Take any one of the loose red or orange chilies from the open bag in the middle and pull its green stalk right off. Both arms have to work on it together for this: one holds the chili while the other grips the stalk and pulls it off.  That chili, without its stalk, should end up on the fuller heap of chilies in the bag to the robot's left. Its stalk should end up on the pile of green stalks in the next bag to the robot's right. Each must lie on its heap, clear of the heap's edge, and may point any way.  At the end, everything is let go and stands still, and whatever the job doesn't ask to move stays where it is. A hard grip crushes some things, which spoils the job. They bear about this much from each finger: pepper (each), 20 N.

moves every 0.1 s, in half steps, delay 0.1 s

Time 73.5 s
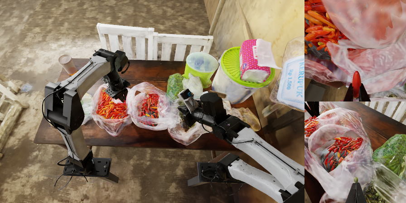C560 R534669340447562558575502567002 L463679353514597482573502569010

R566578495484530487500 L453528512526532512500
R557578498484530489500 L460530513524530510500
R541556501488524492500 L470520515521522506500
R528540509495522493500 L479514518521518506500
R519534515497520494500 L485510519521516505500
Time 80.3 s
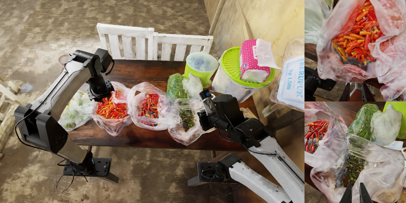C560 R552663332472575560590499543013 L448664347501600499588500547019

done
